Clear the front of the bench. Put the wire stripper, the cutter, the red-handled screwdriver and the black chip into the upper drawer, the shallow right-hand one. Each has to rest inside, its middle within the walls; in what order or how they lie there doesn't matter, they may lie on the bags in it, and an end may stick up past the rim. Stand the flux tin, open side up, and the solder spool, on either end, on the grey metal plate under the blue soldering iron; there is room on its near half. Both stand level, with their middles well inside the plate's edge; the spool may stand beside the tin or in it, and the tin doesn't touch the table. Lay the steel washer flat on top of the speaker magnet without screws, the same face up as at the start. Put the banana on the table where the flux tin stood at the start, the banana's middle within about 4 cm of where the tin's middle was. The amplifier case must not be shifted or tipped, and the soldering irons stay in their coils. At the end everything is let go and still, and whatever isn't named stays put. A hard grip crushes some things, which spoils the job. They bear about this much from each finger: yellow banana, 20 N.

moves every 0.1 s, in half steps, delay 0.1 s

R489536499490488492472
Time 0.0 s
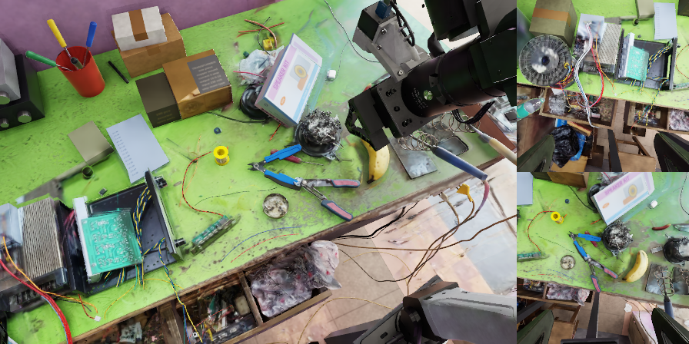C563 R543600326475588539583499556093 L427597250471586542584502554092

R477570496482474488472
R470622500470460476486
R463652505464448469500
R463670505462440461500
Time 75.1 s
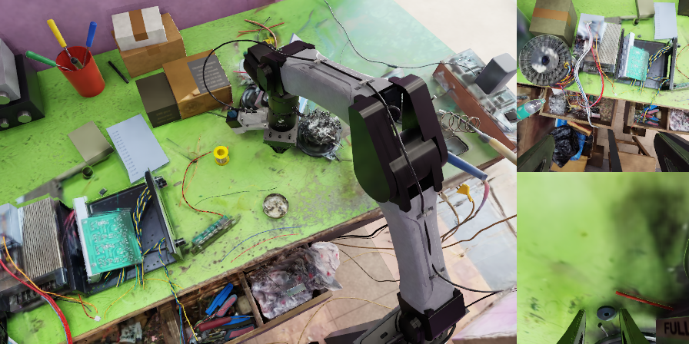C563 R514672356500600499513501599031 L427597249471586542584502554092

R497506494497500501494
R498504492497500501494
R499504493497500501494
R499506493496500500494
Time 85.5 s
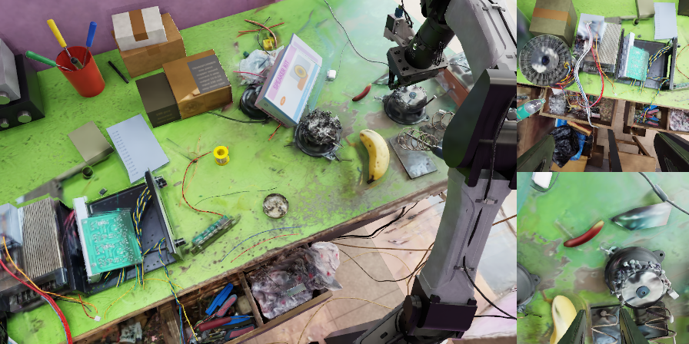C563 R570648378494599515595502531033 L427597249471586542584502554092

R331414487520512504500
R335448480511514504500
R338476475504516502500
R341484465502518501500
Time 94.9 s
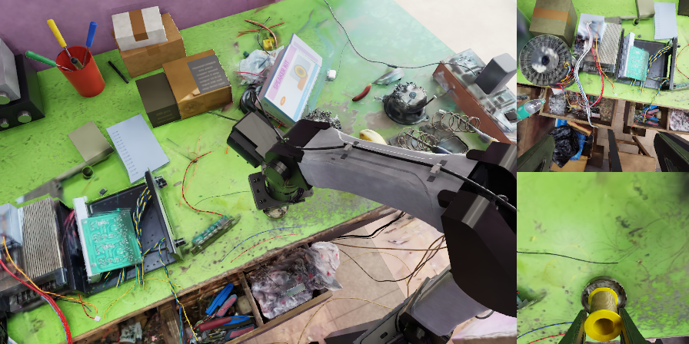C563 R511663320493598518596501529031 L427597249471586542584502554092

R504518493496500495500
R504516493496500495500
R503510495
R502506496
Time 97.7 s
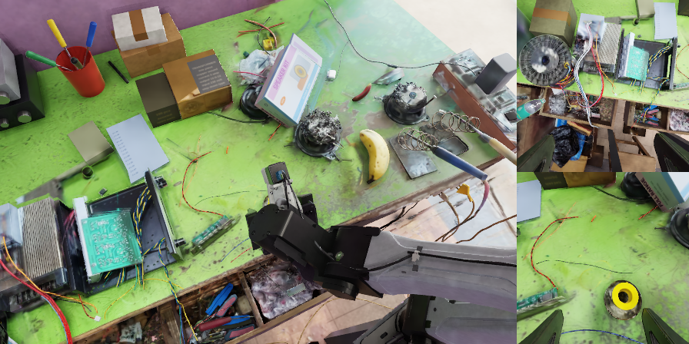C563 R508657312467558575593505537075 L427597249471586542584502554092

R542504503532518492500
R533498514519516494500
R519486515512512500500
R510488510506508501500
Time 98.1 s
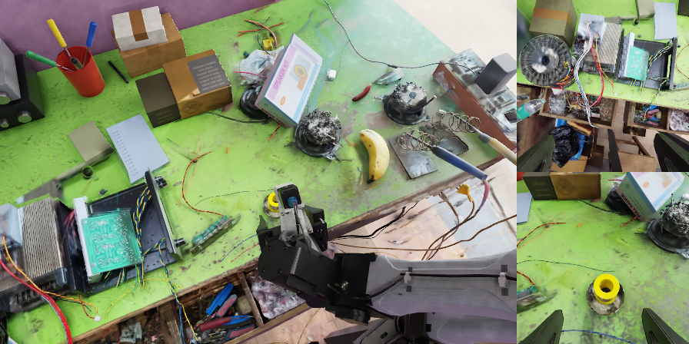C563 R513658311473549583595498531075 L427597249471586542584502554092

R506492506504506500500
R504492505
R504492505
R503492504
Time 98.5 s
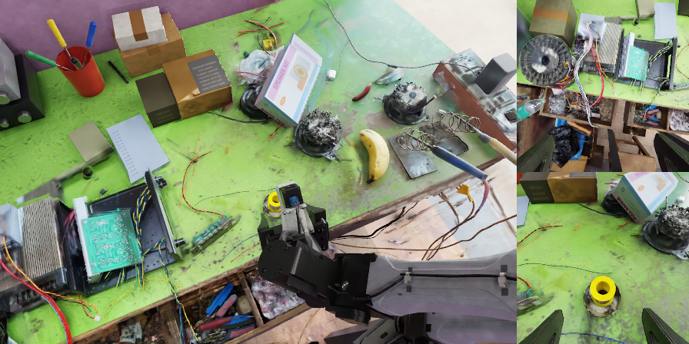C563 R514658312475548584595498530075 L427597249471586542584502554092

R501494503
R498494504
R496494503
R497494501
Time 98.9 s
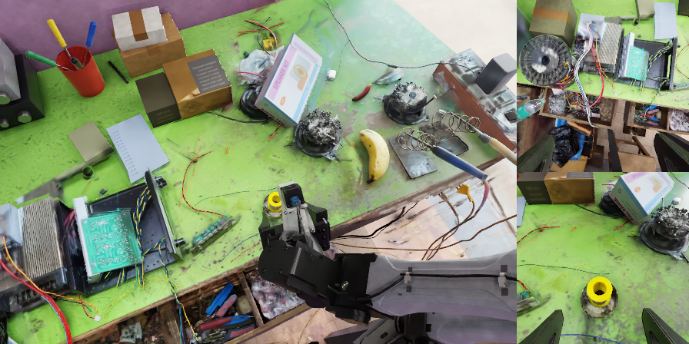C563 R514658312476548585596497529075 L427597249471586542584502554092

R496496500
R495496502
R496496503
R497496501
R496496500
R496496500
R489510517
R482524533
R485542540
R489552533498494492500
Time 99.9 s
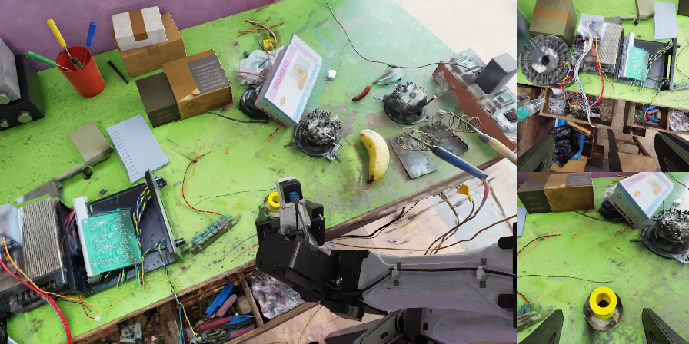C563 R512660317476545586597501526075 L427597249471586542584502554092

R493556517496492491500
R501562503495492488500
R507560495495494488500
R516556493495496488500
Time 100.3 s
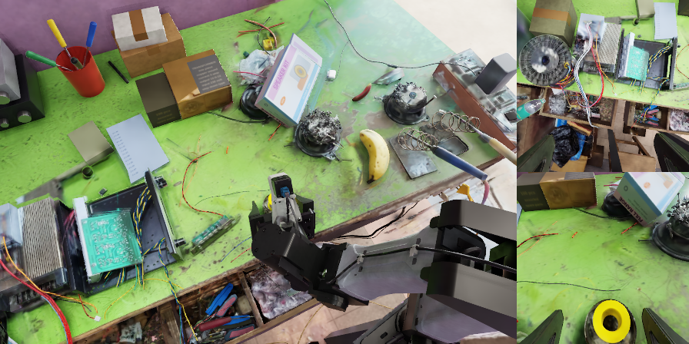C563 R509665320475544586596502528075 L427597249471586542584502554092

R518544492494496490500
R518532492496496491500
R517522494496496491500
R518522492496496491500
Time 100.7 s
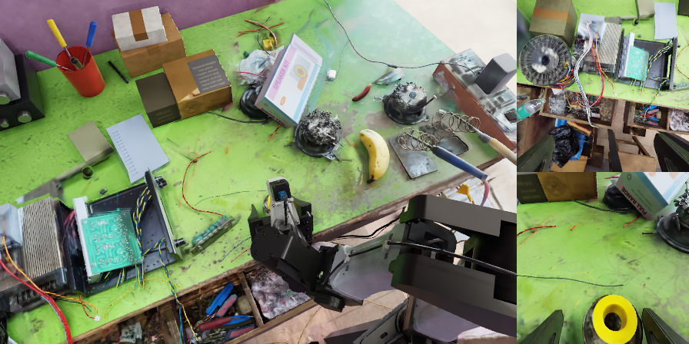C563 R509668320475544586596501528075 L427597249471586542584502554092

R518522492496496491500
R518522492496496491500
R514516496497498494500
R506510497
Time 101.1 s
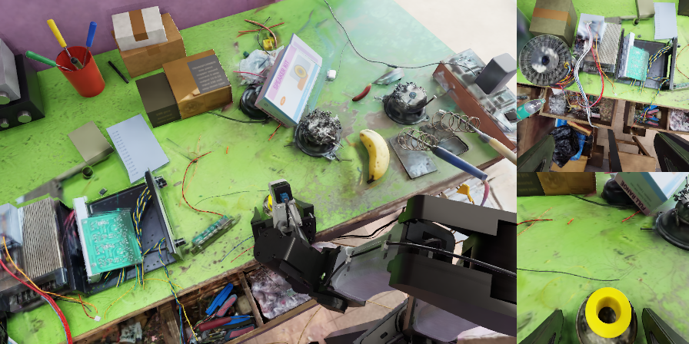C563 R511670319475546585596498529075 L427597249471586542584502554092

R503504499
hold
hold
hold
R500502500500500500460
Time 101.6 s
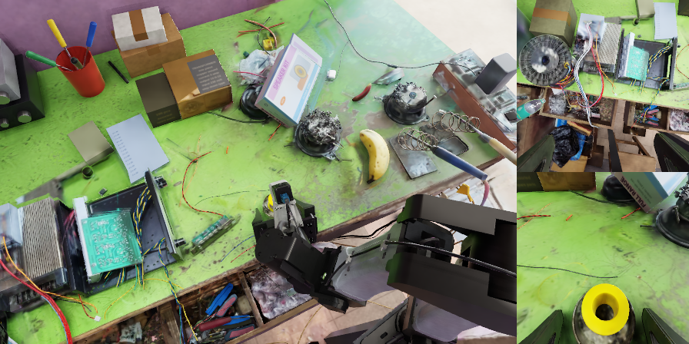C563 R511671319475547585596498529075 L427597249471586542584502554092

R500502500500500500460
R503502499498500499460
R503502499498500499460
R500500500500500500460
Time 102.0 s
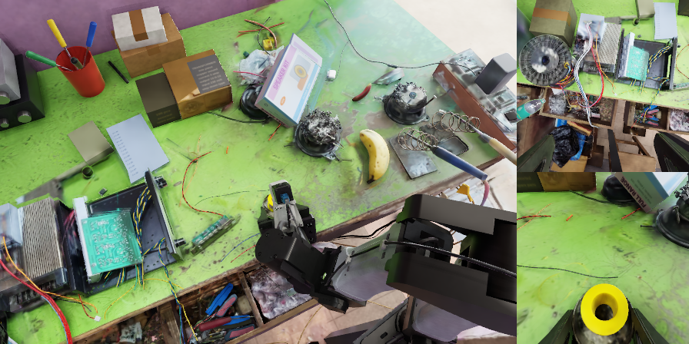C563 R511671319475547585596498529054 L427597249471586542584502554092

R500500500500500500460
R496460503503500506490
R490420506506502515490
R534426496506508515490
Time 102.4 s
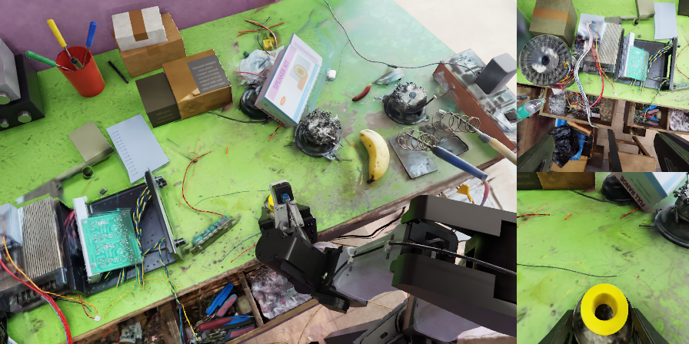C563 R512669318476549584595496530054 L427597249471586542584502554092

R573442488507516516490
R613466478505532507490
R630472475504548505490
R639454496510564515490
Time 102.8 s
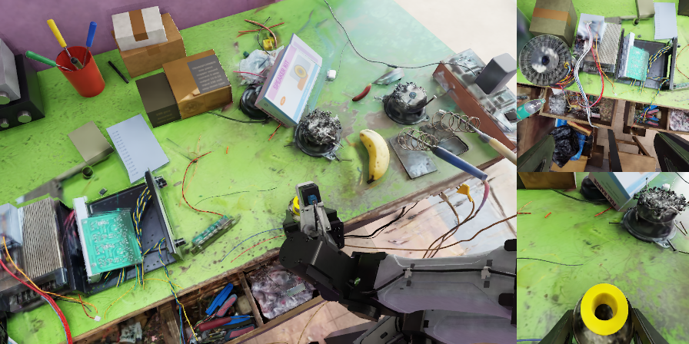C563 R530666314488552584598491520053 L427597249471586542584502554092

R647446515517574523490
R654454535521572523490
R657464547522566519490
R649472548516556509490
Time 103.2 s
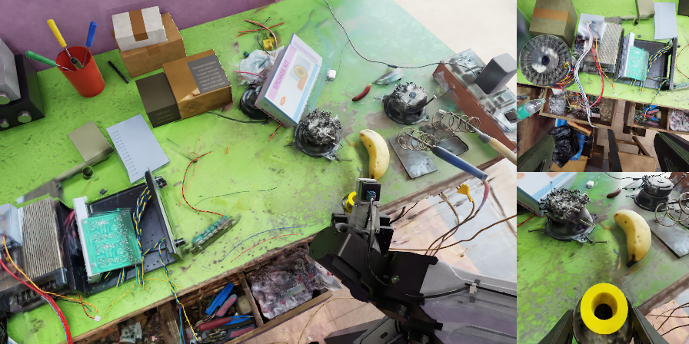C563 R556661317518548586598500480053 L427597249471586542584502554092

R635478545510546499490
R591476543503530495490
R559472542498518492490
R525494521492504493490
